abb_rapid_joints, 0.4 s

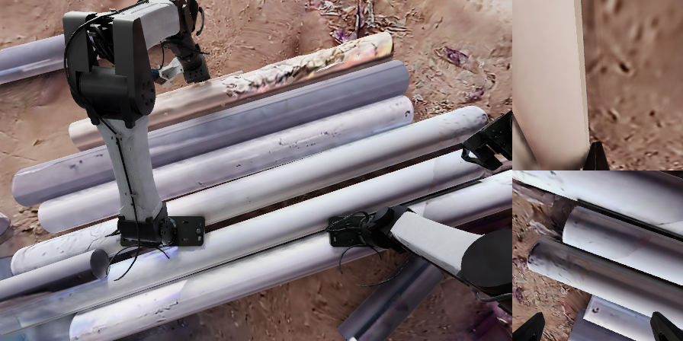R joints -39 79 68 -71 10 106, 179 -428 240, -1 -21 -98, -58 80 -17, 94. L joints -6 139 100 -53 6 -114, 436 187 23, -4 -9 -99, 95 30 -7, 0. Camera 44 19 707, 17 1 -99, 0 -100 -1
T_ROB_R: MoveAbsJ [-38.5,79.0,67.6,-71.5,10.2,105.7], vmax, fine, tool0;
T_ROB_R: g_MoveTo 93.9;
T_ROB_L: MoveAbsJ [-6.3,139.4,100.3,-52.7,5.7,-113.8], vmax, fine, tool0;
T_ROB_L: g_MoveTo 0.0;

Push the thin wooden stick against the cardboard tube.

T_ROB_R: MoveAbsJ [-53.4,75.3,61.4,-76.7,12.2,103.7], vmax, fine, tool0;
T_ROB_R: g_MoveTo 94.6;
T_ROB_L: MoveAbsJ [-6.5,140.0,102.2,-60.2,7.7,-113.9], vmax, fine, tool0;
